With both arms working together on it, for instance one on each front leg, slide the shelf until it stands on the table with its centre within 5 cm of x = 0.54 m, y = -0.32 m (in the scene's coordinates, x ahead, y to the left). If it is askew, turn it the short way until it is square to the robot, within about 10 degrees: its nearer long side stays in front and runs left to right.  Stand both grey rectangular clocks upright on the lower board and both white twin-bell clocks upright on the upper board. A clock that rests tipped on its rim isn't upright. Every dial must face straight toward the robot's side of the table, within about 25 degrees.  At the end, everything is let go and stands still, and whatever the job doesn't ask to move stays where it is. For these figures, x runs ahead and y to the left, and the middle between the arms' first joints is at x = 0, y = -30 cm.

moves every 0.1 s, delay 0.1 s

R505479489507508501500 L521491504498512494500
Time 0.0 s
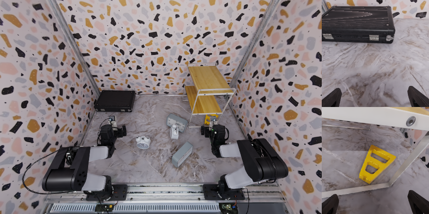C548 R588683373520540589597479487092 L428682372494542591600500507094

R510457478514517501500 L542483509497524489500
R514434470523525503484 L561467514498534484500
R516423469528529505484 L571455516500539482500
R519432480526531508485 L577456512501540483492
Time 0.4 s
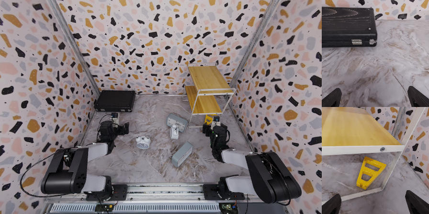C548 R588665367532521592594485470078 L440675376519542589598489484094

R520442490522532509493 L581460508501540484492
R520457509517530507500 L586467504502540487489
R518465520515528505500 L588472503504539489493
R516483521509522502500 L589474500506537490489
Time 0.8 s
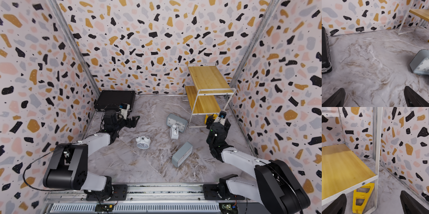C548 R592651370555508583584496445071 L465664380557534575582478448080

R513491518506516501500 L588472499509536491492
R508492506505508501500 L587470499512535492494
R504491500504502501500 L586468500514534491500
R503491496504501501500 L586469498516534492500
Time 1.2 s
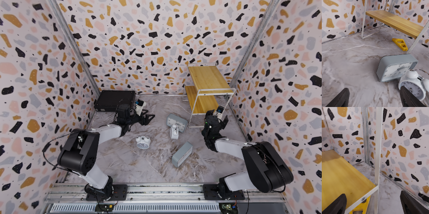C548 R593651374562507578578496438071 L489660380579527555561476424071

R503492496504501502500 L585472496516535492500
R503493497504501501500 L584475493517535492500
R503494497503501501500 L582477492517535492500
R503494497503501501500 L576483490516532493500
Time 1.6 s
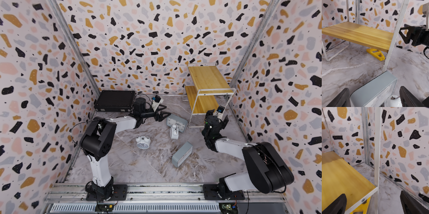C548 R593651374562506578578497438071 L517654381595515528530483406071

R503495497 L570486490515530493500
R502496497 L545491494511521495500
R502497498 L524495498507512497500
R501498499 L508498498503506499500
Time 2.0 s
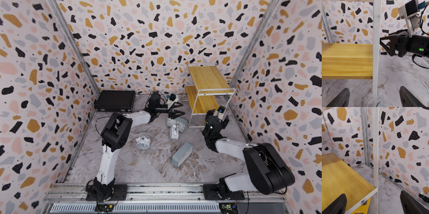C548 R593650374562505578578498438071 L538651380600507503503494400071

L502498500502503499500
hold
hold
hold
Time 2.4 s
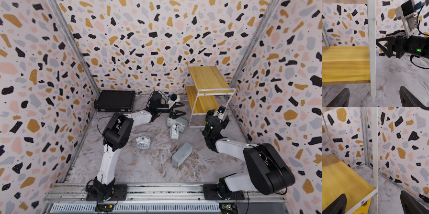C548 R593649374563505578578499437071 L539650379600506501501496400071

hold
hold
hold
hold
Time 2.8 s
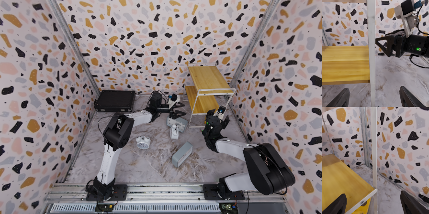C548 R593649373563505578578499437071 L539651379600506500500496400071

hold
hold
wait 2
R510500515500499500500 L518500504500499501500
R521500529500498500500 L536501506499498501500
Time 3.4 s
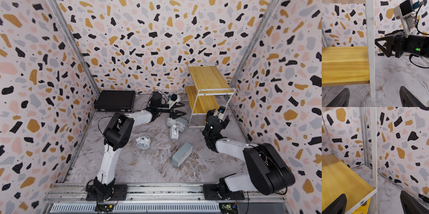C548 R594649373563505577577499437071 L540650380600505499499497400071

R525500538500497500487 L545503506498498502488
R519501541500495500487 L548508499496498503488
R510500534500494500480 L538510497496498503480
R507500529500495499486 L527509500496497502486
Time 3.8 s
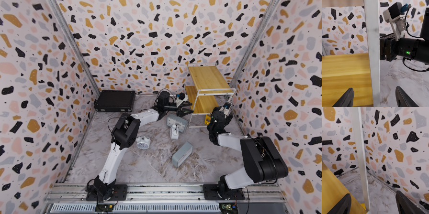C548 R604650381566506575575499434056 L553649380600504497497500400056

R500500517500496499478 L512507502496497502478
R494500509500496499484 L500505504497497502484
R492500505499497499461 L497503504497498502461
R493500504499497499469 L497502503497498501469
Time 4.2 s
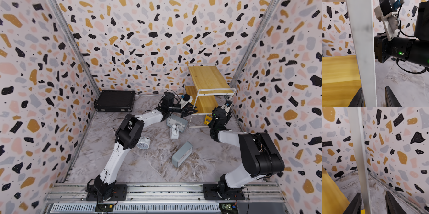C548 R606650385565505576576500435022 L557650380600505497497499400021

R497501503499499499489 L498502502497498501489
R498501503500499500492 L498502501499498501490
R498501502500499500492 L499502501499498501490
R497501503500499500492 L499502501
R498501502 L499502501
R498501502 L499502501
R498500501500494500492 L501500493500493500490
R497500500500488500492 L503498486500487500490
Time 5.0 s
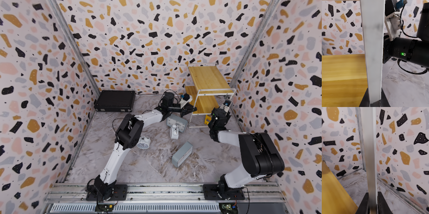C548 R605650386563505577577499437009 L557650380600505499500497400011

R496500497500484500492 L502498478501484500490
R495500494500484500492 L502497475501485500490
R494500491499486500492 L501497475501486500490
R493500491500488500492 L500497475501488500490
